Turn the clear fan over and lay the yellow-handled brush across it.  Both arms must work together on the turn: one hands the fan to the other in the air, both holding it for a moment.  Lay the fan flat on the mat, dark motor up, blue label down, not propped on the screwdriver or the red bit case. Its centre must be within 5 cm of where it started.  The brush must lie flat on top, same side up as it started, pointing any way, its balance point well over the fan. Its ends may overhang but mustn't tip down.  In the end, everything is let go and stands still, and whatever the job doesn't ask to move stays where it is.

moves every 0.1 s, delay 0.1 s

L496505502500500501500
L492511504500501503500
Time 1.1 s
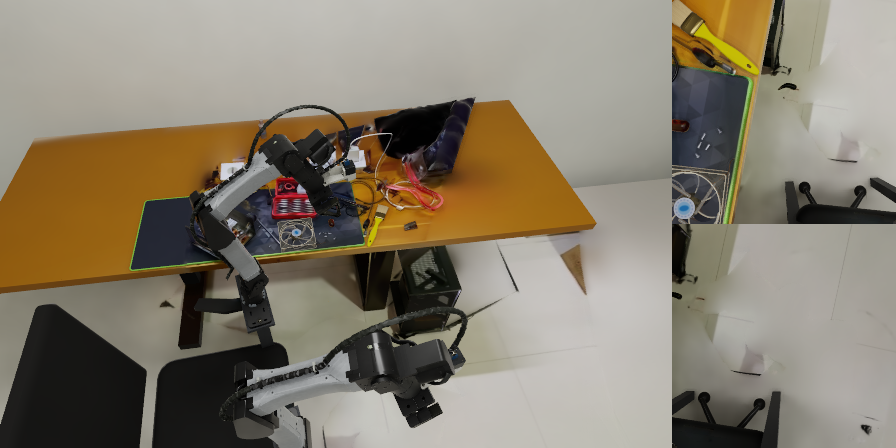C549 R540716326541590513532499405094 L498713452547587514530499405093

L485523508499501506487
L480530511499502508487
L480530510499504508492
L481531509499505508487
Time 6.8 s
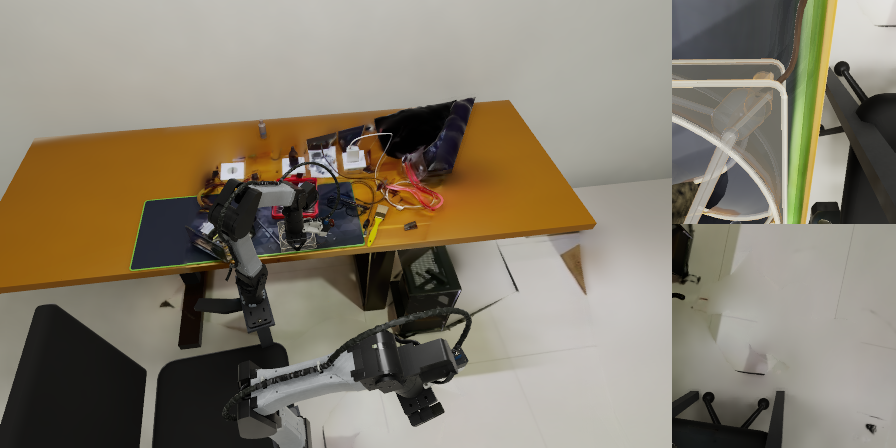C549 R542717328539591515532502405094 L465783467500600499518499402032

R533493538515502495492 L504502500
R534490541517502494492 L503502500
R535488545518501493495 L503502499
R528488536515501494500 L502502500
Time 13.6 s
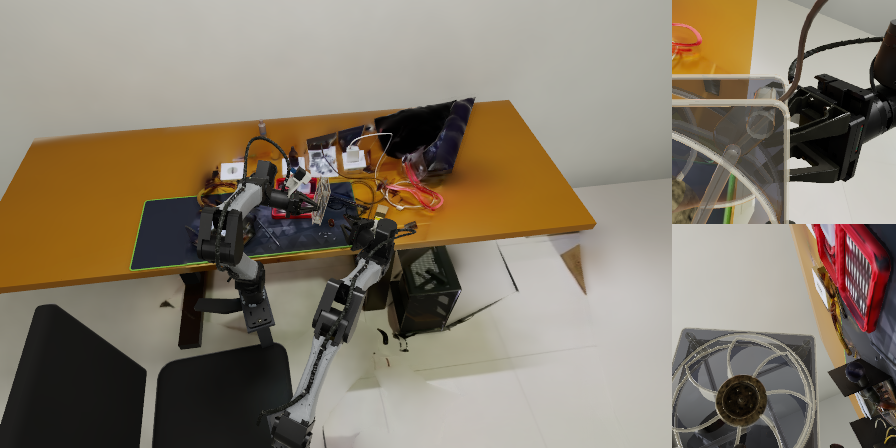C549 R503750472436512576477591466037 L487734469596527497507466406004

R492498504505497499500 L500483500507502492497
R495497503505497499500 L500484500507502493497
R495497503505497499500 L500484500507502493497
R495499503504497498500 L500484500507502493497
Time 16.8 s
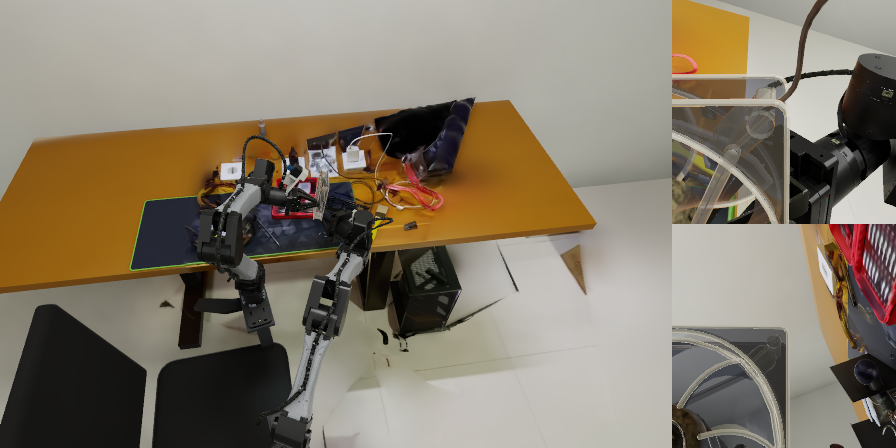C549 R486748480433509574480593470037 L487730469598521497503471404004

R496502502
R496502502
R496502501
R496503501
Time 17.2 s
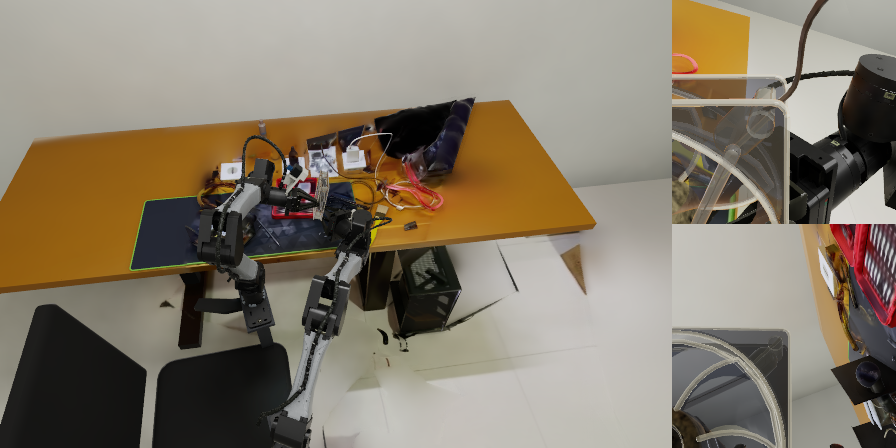C549 R486748481434509574480593470037 L487730469598521497503471404004

R497503500
R497503500
R496503500
R497504500498501501464
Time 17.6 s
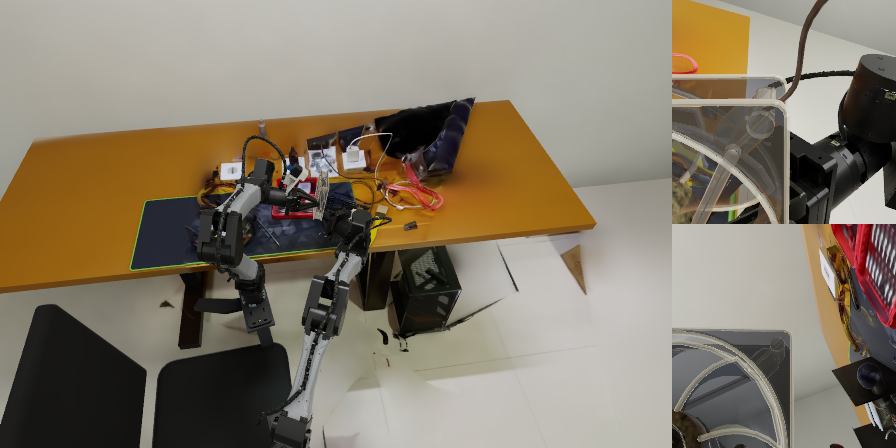C549 R486748481434509575479593470037 L486730469598521497503471404004

R497503500498501501464
R497501500499500501485
R497501499 L500498499
R498500499 L500497499
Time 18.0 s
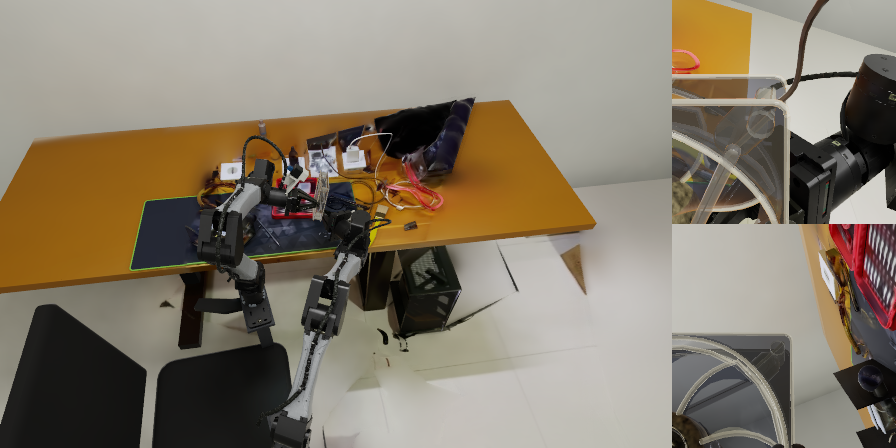C549 R486749481435509575478593469005 L486731470597522497504471404004

R498500499 L500497499
R498500499 L501497499
R498500499 L501497499
R498500499 L500497499
R498500499 L500497499
R498500499 L500497499
R498500499 L500497499
L501497499
L500497499
L500498500500500499517
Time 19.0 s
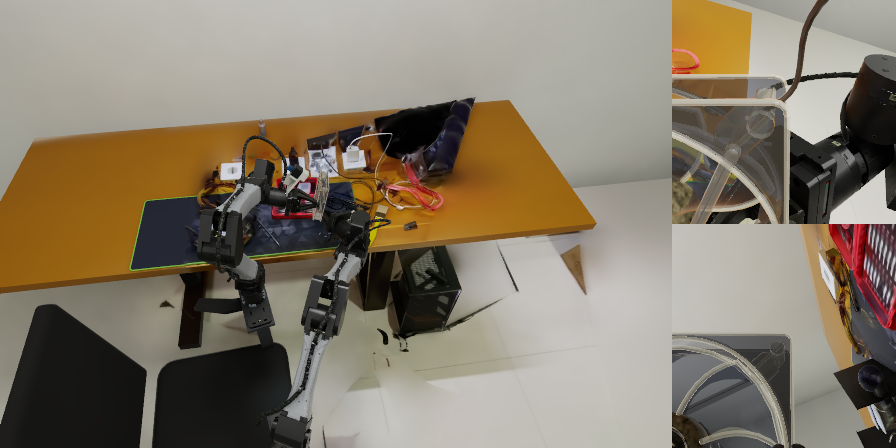C549 R486749481435509575477592469005 L486731469597522497504471404004

L499500500500500500517
L497500500500500500514
R499492501 L494505501500499503500
R500492501 L490504501500499504500
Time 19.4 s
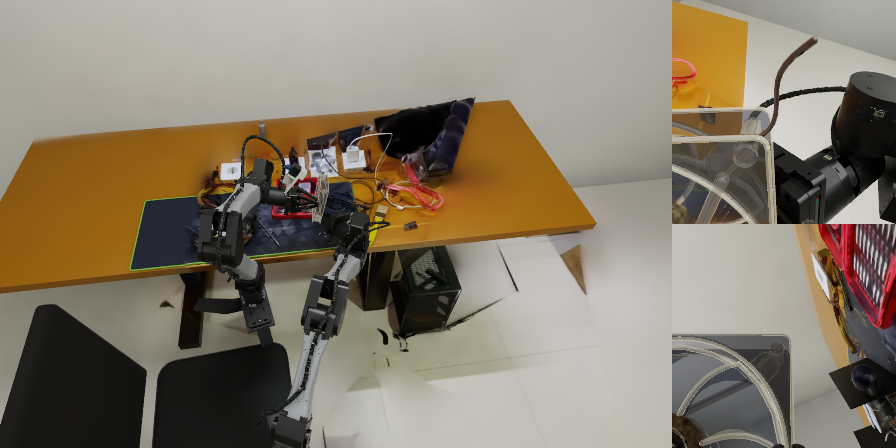C549 R485751481435511575477592467005 L486729470598519497502471404020

R502492501 L486504500500500504500
R504492501 L487498499502500506500
R507492501 L489494497504501509500
R507492503503502498496 L495486495507501512500
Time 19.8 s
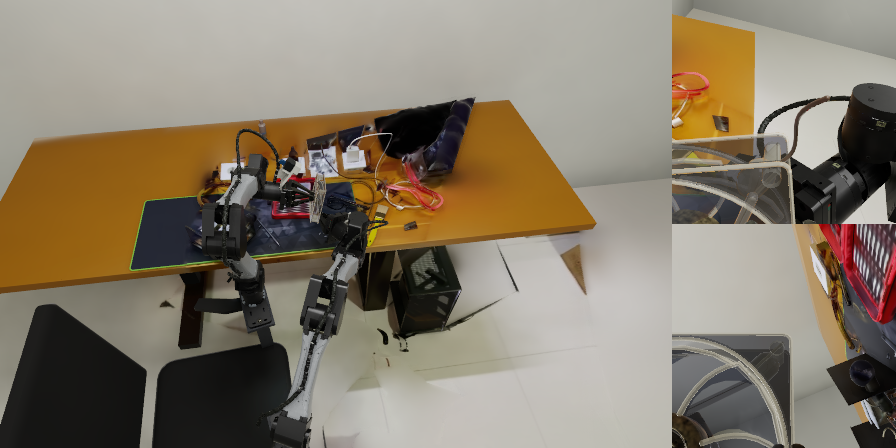C549 R483751481433510574478592467005 L482724472598517499503477403020

R507493504504503496496 L498481497509500515500
R505495504504503496496 L499490497506499516500
R505500506505505491496 L500492498505497519500
R504502509507506486496 L503492500504495521500
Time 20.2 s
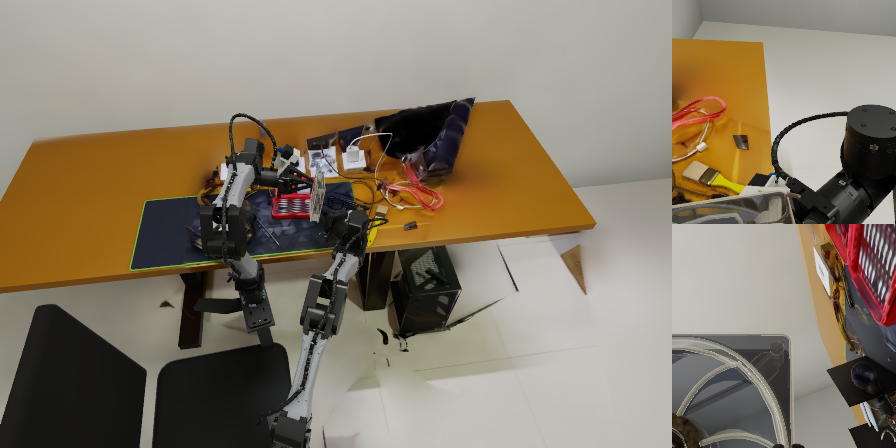C549 R483750481434510574481594470005 L482710473598521501502495400020

R502504512509507480496 L504501503499493524500
R499504514510507477496 L503511505493490526500
R499505514510507474496 L501530509485486528508
R500507513510507473496 L500542513481483530508
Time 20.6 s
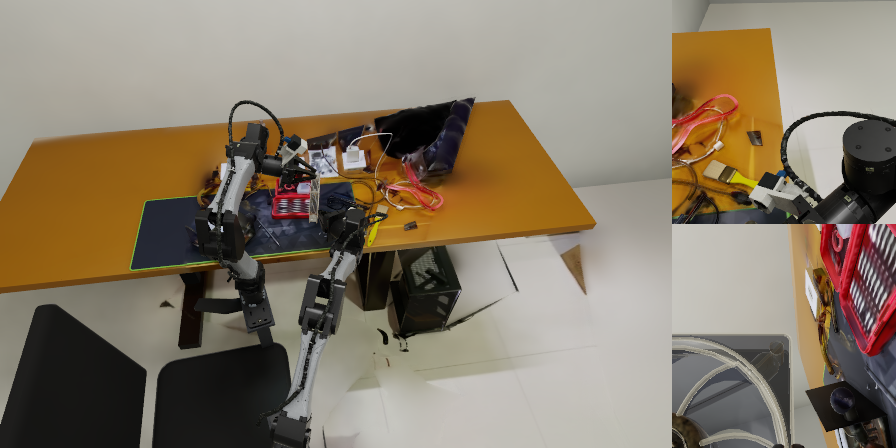C549 R483752484439516578496597477005 L485704473595532504504501400022

R502509512509507472496 L498549516479481531508
R504509511509506472496 L497550519479479532500
R504508510508505471496 L494547519481477532506
R504507509508505471496 L493544519484476531505
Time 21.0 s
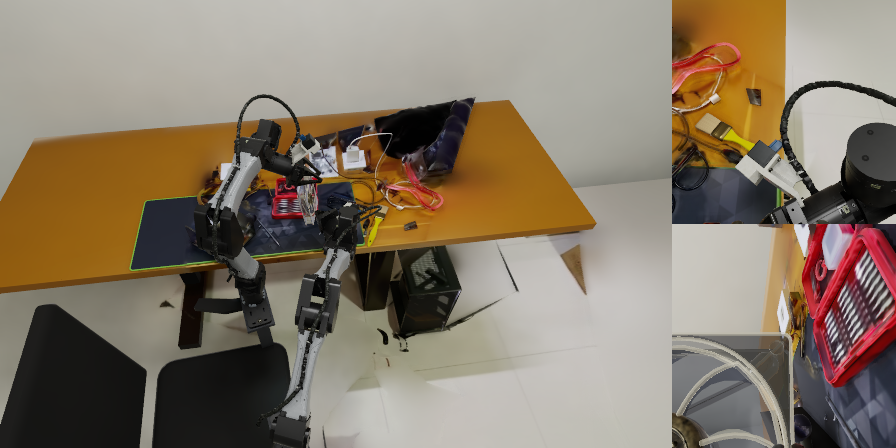C549 R480756487448525582524596486005 L489711477585552508518486403033

R503508508507504471496 L491542519486475531507
R503509507506503471496 L490540520488474531505
R503507506505502470496 L488537521490472530506
R504505506505501470496 L487535521492470530500
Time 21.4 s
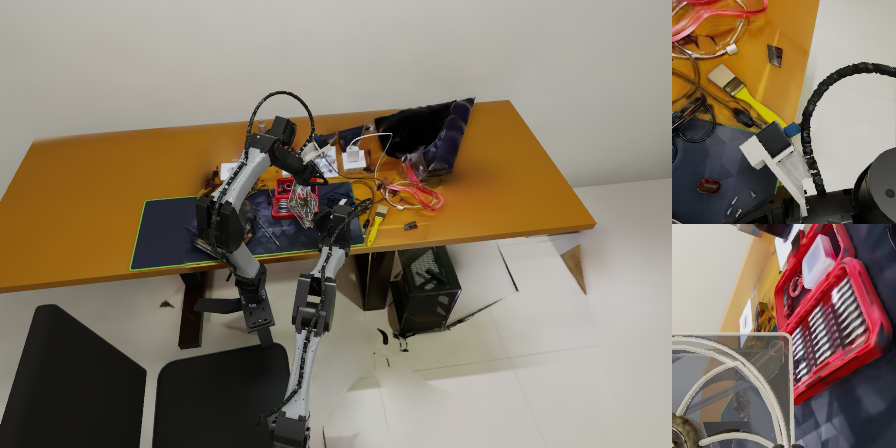C549 R479759488455533583546588490005 L492716480573567513535480408040

R504507504504501470496 L486532521495469529506
R504508503503500470496 L485528522498468528505
R504510501502499471496 L484525522500469526506
R504507501502498471496 L483521523502469524500
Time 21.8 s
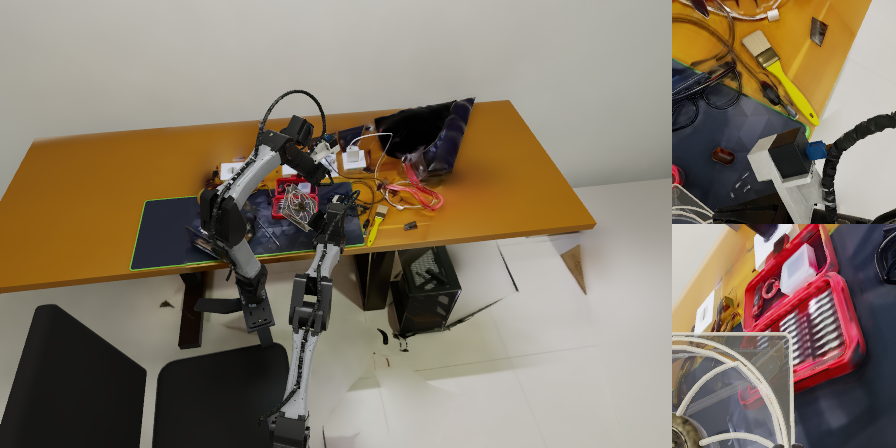C549 R478763488465543583572569494005 L494721485555580525559483421048

R505506501502498471496 L482518520503474521500
R504506500501497471496 L481516517504478519500
R504507499500497471496 L480515513503484516500
R504506498500496471496 L481514510503488515500
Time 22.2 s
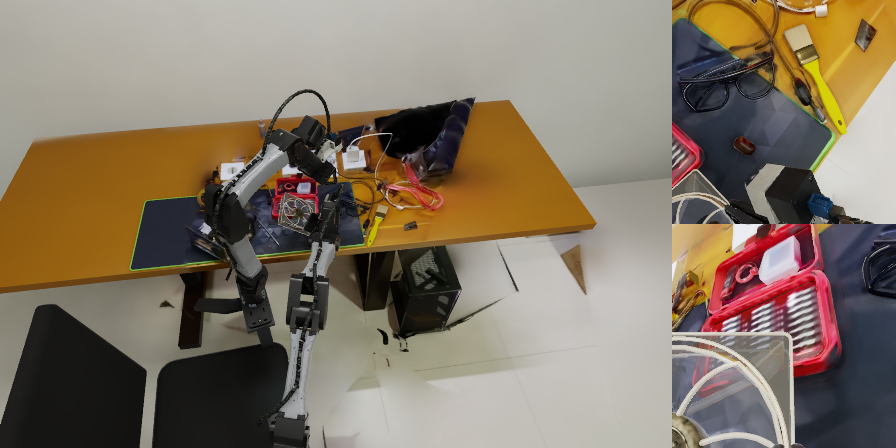C549 R478766488474551582589547499005 L494723488544583534572489432049

R504506497499496472496 L482513508502491514500
R505506496499495472496 L483513507502493513500
R505504496498495472496 L484513506502494513500
R505503496498494473496 L484514505502495513500
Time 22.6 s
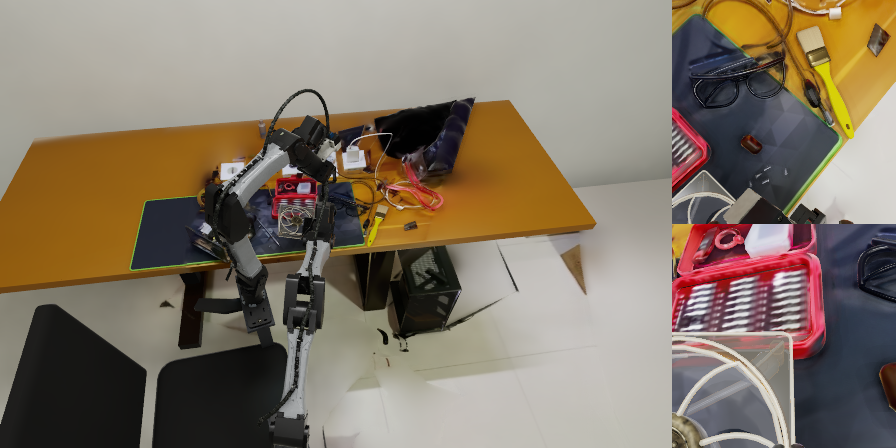C549 R477771486482559579598521506005 L494723489542584535575490434049

R505506498498495477496 L485512505502495512500
R505511498499496481496 L487510505502496510500
R505517500499498487496 L489506505502496507500
R505522500498500492496 L491504504502497505500
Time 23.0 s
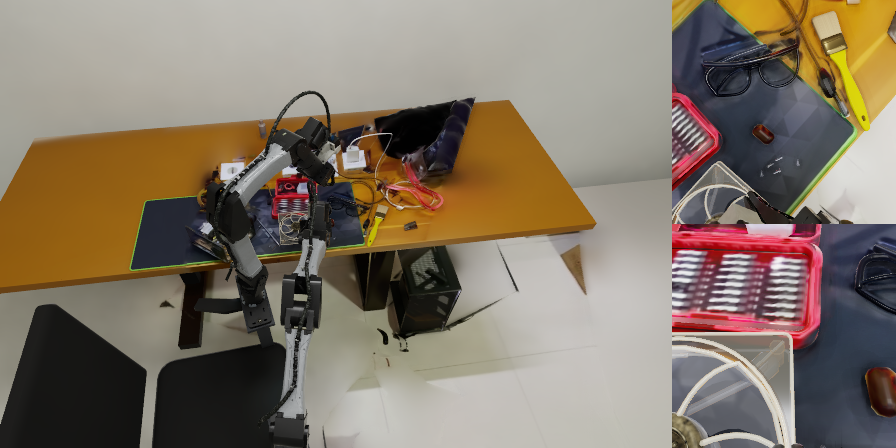C549 R477771486489562578599503513005 L492725489536586536577495436049

R505525500498501496496 L495503503502498503500
R504527500498502498496 L497502502
R503530500498502500496 L499502500
R502533500498502500496
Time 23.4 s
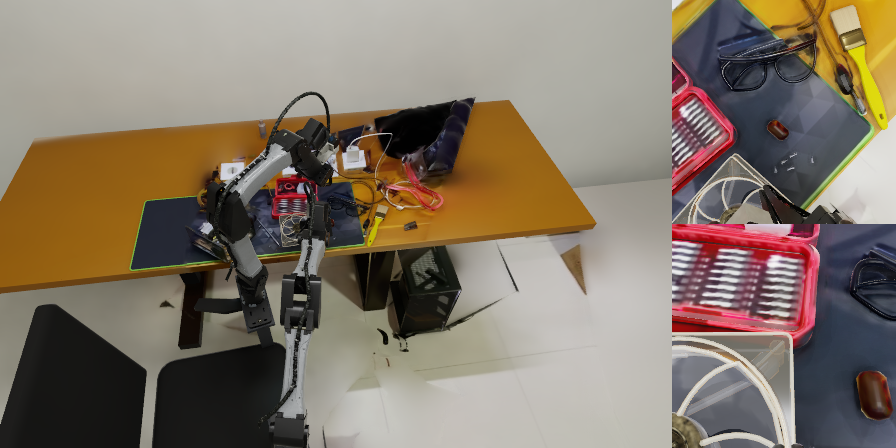C549 R478772486491562578599497514005 L490726490531587538578499438049

R502534500497502501496
R502531500497502501496 L502498500
R502528500498502501496 L502497500
R502524500 L501497500
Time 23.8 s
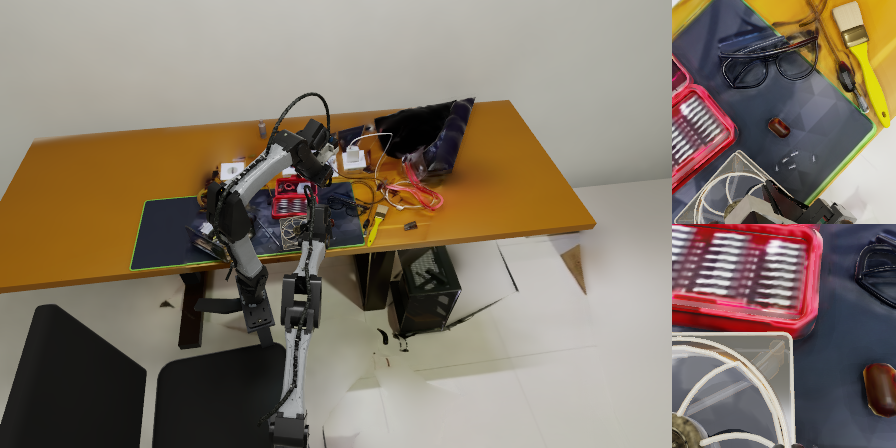C549 R478776486491563577599497514005 L489727490531587538578499438049

R502521500 L501497500
R502521500 L501497500
R502520499498502501496 L501498500
R502520499498503501496 L500498500
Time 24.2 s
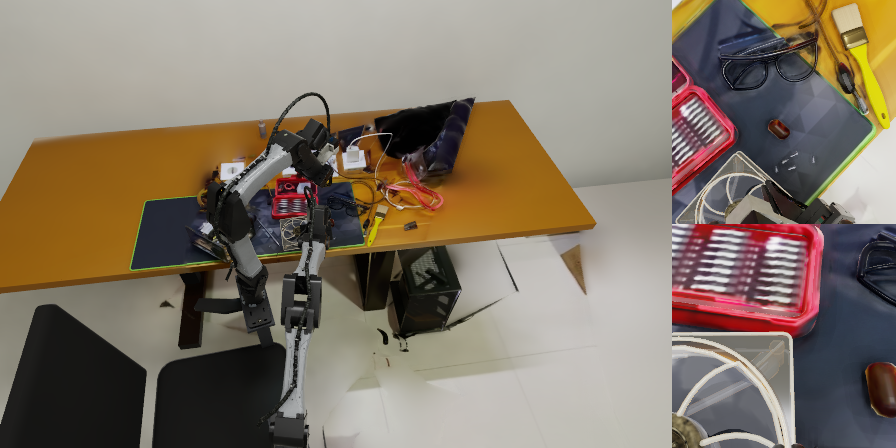C549 R478777486491563577599496515005 L490727490531587538578499438049

R502520499498503501496 L500498500
R502520499498502501496
R501519499498502501496
R501515499
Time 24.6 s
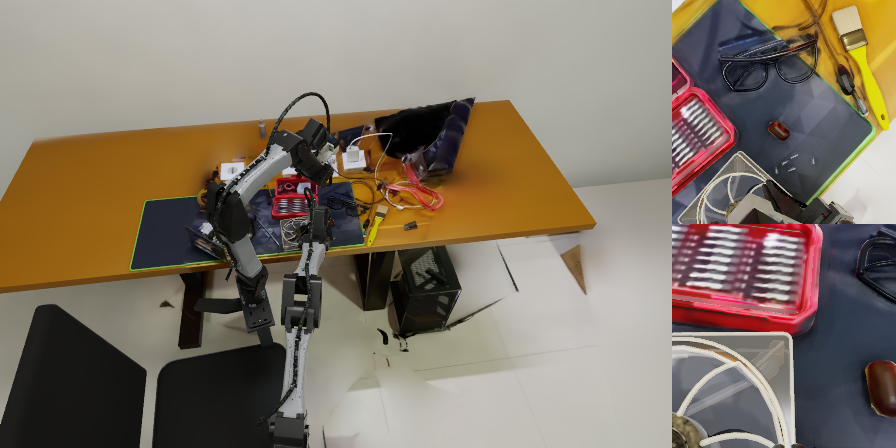C549 R478779486492563577599496514005 L490726490531587538578499438049

R501508499
R501507498
R500507498
R500506498
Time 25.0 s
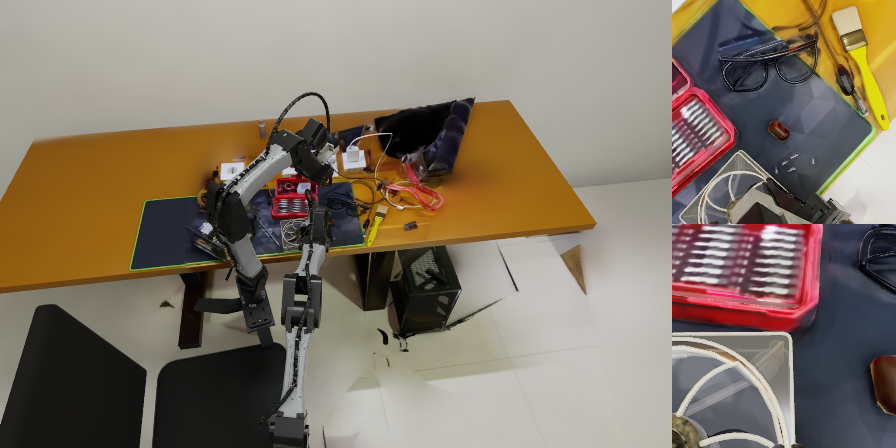C549 R478780487491562578599498513005 L490726490531587538578499438049

R500506498
R500506498
R500506498
R500506498
R500505498
R500505498
R500505498
R500505498
R500505498
R500504498
R500504498
R500504498
R500504498
R500502499
R499500501500500500496
R499500501500500500520
R499500501500500500520
R500500500500500500516
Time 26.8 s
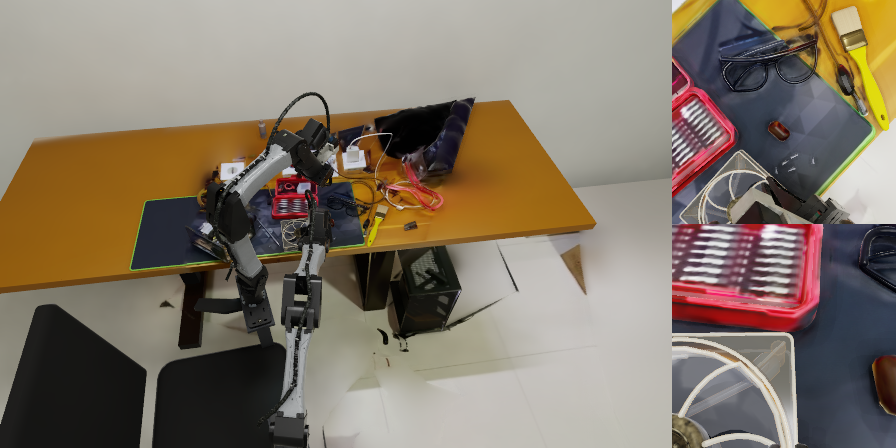C549 R477781487492562578599497513024 L490726490531587538578499438050

R501498500
R501498500
R501498500
L505504501499499500500
L510509502498498501500
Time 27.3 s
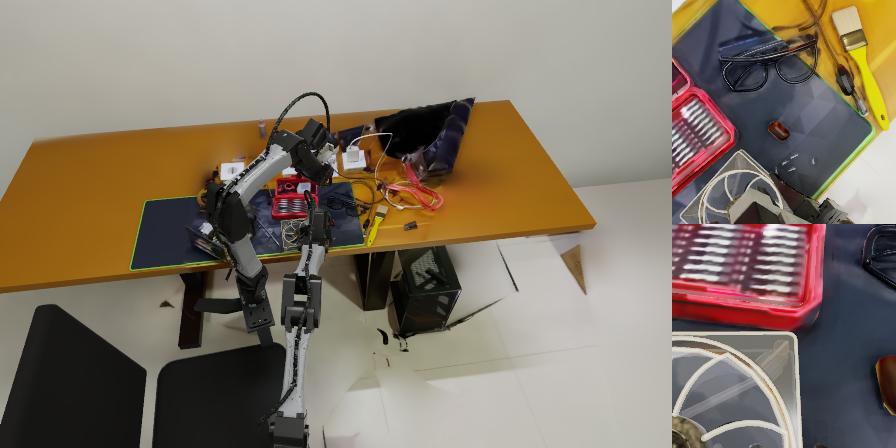C549 R477781487492562578599497513024 L490726490531587538578499438050

R501495500 L520519504497496502500
R501491500 L530529506495495502500
R501490500 L530531508495494503500
R501479501502500501500 L530531510496492503500
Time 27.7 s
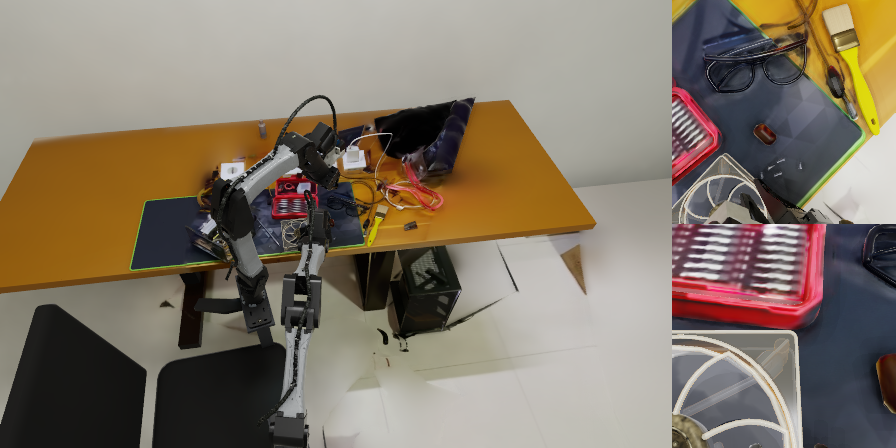C549 R477781486492563577599497513024 L497732490530589535580497440050

R501467501504500500500 L530530510496491503500
R502457501505500500500 L533531510497490502500
R502456502505501500500 L525522509498492501500
R503444497507501500500 L525522509498492502500
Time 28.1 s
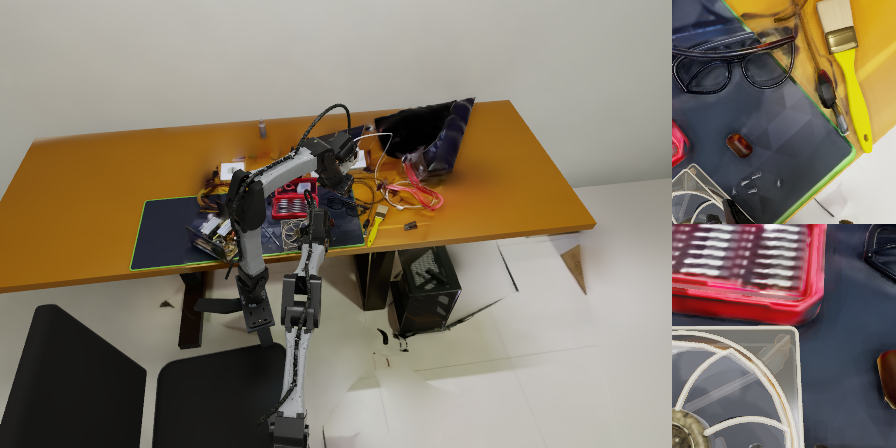C549 R477781486492565576599498513024 L506742491524592531584497445050

R505430493509500500500 L528522510498492502500
R506418489511500500500 L534528511497491502500
R505418496514500500500 L524525507498493503500
R504427503514500500500 L511516504499495502500
